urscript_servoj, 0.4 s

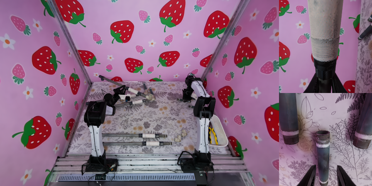R joints -5 144 132 -76 0 99, 500 -350 34, 7 -1 -100, -96 26 -7, 38. L joints -4 125 59 76 31 78, 538 180 167, 81 -57 13, 4 -17 -98, 22. Camera -133 45 894, 64 1 -77, -1 -100 -2
servoj([-0.0822, 2.5071, 2.3077, -1.3191, 0.0064, 1.7335]) # right
rq_move(150) # right
servoj([-0.0765, 2.1807, 1.0377, 1.3339, 0.5367, 1.3675]) # left
rq_move(196) # left

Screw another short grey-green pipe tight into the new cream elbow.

servoj([-0.0828, 2.5127, 2.2278, -1.2146, 0.0032, 1.7298]) # right
rq_move(152) # right
rq_move(255) # left
